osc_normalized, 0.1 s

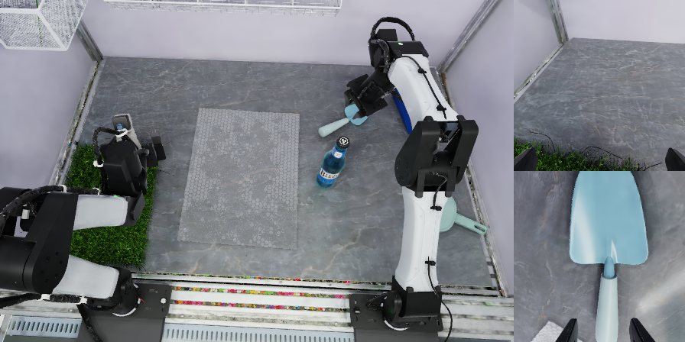R 517 -239 71, 15 18 -97, -82 -53 -23, 41. L 380 337 102, 90 28 -33, 27 -96 -7, 93. Camera -32 6 790, 43 2 -90, 5 -100 0

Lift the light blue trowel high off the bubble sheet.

[-0.003, 0.000, -0.002, 0.000, 0.000, 0.000, 0.13, 0.000, 0.000, 0.000, 0.000, 0.000, 0.000, -1.00]
